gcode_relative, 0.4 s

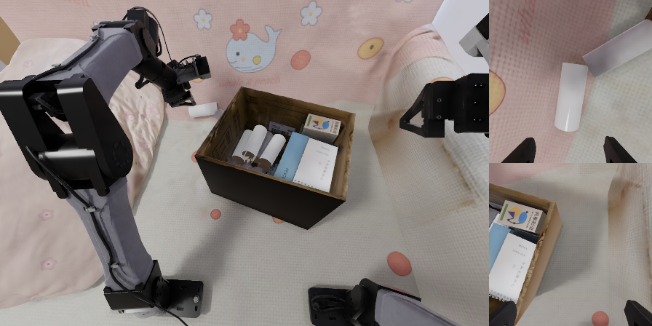R 270 -266 327, 49 0 -87, 0 -100 0, 92. L 525 216 140, 39 -32 -86, -90 -34 -28, 58. Camera 50 19 565, 49 4 -87, 5 -100 -1

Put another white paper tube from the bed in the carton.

T2 G91 G1 X3.1 Y4.7 Z-18.3 A-0.5 B0.8 C-0.1 S58.2
